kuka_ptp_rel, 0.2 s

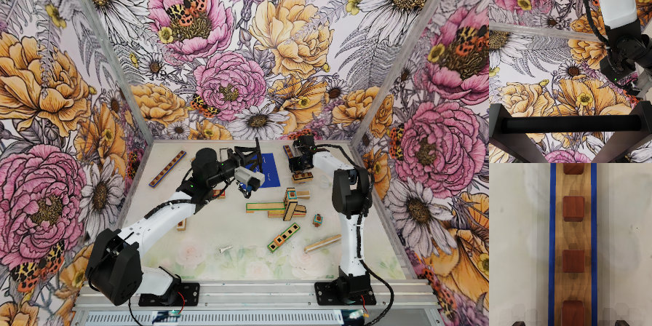R joints 8 133 104 -31 -2 -3, 556 -219 25, 48 10 -87, 21 -98 0, 58. L joints -31 80 60 19 27 83, 345 8 339, 53 -85 -1, -12 -5 -99, 47. Camera -124 54 866, 64 -1 -77, -1 -100 1

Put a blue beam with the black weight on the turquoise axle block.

R: PTP_REL {A1 -0.03, A2 0.87, A3 0.47, A4 0.41, A5 -0.02, A6 -0.03}
R: GRIP(57.4)
L: PTP_REL {A1 0.13, A2 -0.09, A3 -0.07, A4 -0.02, A5 0.13, A6 0.00}
L: GRIP(2.0)
